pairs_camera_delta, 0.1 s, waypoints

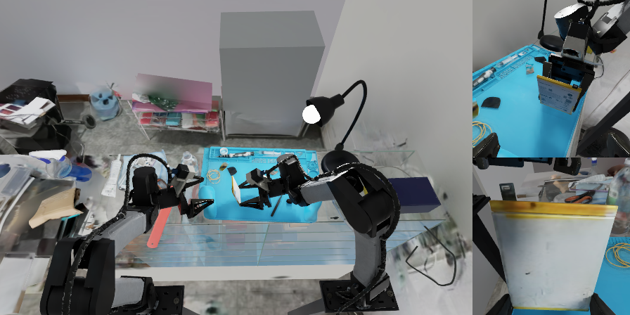R 21 127 895, -95 24 18, -8 -78 62, 65. L -96 101 821, 91 -14 39, 39 62 -68, 93. Camera 888, -1 -55 -84

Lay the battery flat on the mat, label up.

R: position x=+1 y=-20 z=-28 rotation rx=+3.3 ry=-10.7 rz=+6.0 grip=-12 | L: position x=+26 y=-11 z=-7 rotation rx=+9.5 ry=+8.7 rz=+2.9
